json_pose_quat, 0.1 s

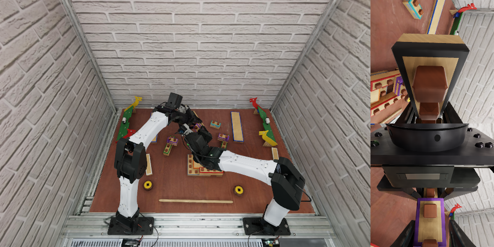R 379 -13 237, 95 -8 -30, 21 -54 82, 45. L 434 -4 225, 16 -80 -58, 22 -54 81, 31. Camera -118 65 903, 63 0 -78, 0 -100 0
{"right": {"position": [0.379, -0.013, 0.237], "rotation": [0.314, 0.718, 0.365, 0.503], "gripper": 0.045}, "left": {"position": [0.434, -0.004, 0.225], "rotation": [0.458, 0.878, 0.134, 0.022], "gripper": 0.031}}

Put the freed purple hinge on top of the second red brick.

{"right": {"position": [0.377, -0.011, 0.237], "rotation": [0.313, 0.717, 0.367, 0.503], "gripper": 0.000}, "left": {"position": [0.435, -0.005, 0.226], "rotation": [0.462, 0.876, 0.135, 0.026], "gripper": 0.000}}
